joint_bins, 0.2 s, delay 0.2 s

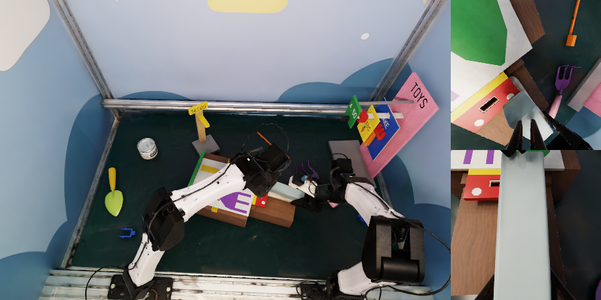R joints -3 91 53 -39 -44 -73, 301 -201 87, 19 69 -70, 97 -26 0, 44. L joints -51 121 113 -54 -4 -98, 322 -98 148, 33 -31 -89, 64 -62 45, 10. Camera -100 17 963, 56 4 -83, 4 -100 -1

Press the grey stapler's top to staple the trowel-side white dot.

128 128 128 128 128 128 81 128 128 129 128 128 128 27
